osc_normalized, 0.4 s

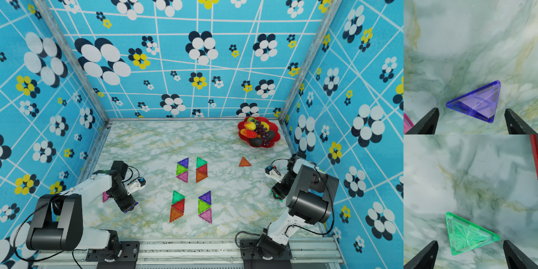R 238 -437 22, -2 2 -100, 61 -80 -3, 77. L 197 300 22, -2 0 -100, -74 -67 1, 78. Camera -116 -49 898, 64 -1 -77, -1 -100 0

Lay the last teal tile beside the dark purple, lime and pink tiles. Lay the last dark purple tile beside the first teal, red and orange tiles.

[0.000, -0.002, -0.028, 0.000, 0.000, 0.000, -0.65, -0.002, 0.000, -0.028, -0.002, -0.003, 0.000, -0.66]
